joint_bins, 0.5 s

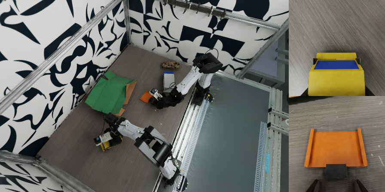R joints 54 103 40 0 42 51, 287 -97 14, 74 -11 -66, -14 -99 1, 49. L joints -13 111 70 -33 -32 -64, 407 301 39, 33 46 -82, 82 -57 1, 58. Camera 127 384 944, 22 -45 -87, -90 -44 0

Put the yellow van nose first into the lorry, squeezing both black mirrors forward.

134 153 115 191 154 112 138 128 128 128 128 128 128 123
